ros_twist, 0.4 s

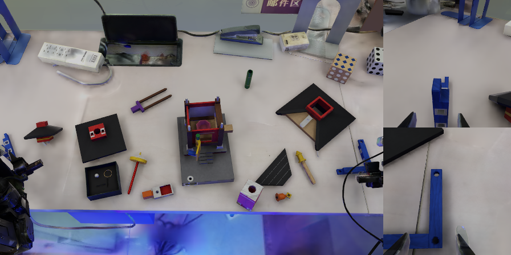R 338 -449 46, 69 4 -73, 7 -100 0, 39. L 357 468 73, 84 48 -25, 50 -87 1, 37. Camera 0 -2 862, 48 1 -88, -1 -100 -1

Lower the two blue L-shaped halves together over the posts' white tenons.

right_twist: {linear: {x: 0.000, y: 0.000, z: 0.000}, angular: {x: 0.00, y: 0.00, z: 0.00}}
right_gripper: {position: 0.039}
left_twist: {linear: {x: 0.024, y: 0.015, z: -0.008}, angular: {x: 0.00, y: 0.00, z: 0.00}}
left_gripper: {position: 0.038}
